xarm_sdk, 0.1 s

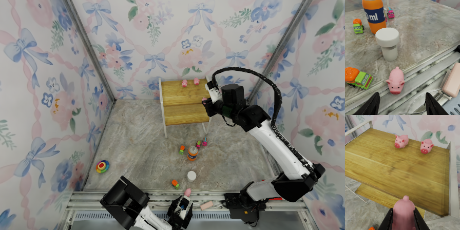R 363 -86 376, 78 40 -49, 48 -87 6, 24. L -15 10 60, 76 -50 -41, -53 -85 3, 58. Camera -126 75 878, 63 0 -78, 0 -100 0
right.set_servo_cartesian([363.3, -86.3, 376.2, 172.9, -60.5, 35.1])
right.set_gripper_position(224)
left.set_servo_cartesian([-15.1, 9.5, 60.3, 175.4, -65.4, -28.1])
left.set_gripper_position(534)

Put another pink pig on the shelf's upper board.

right.set_servo_cartesian([418.3, -66.5, 398.4, 173.6, -63.4, 24.2])
right.set_gripper_position(0)
left.set_servo_cartesian([-7.4, 22.2, 59.3, 181.5, -68.9, -33.3])
left.set_gripper_position(535)
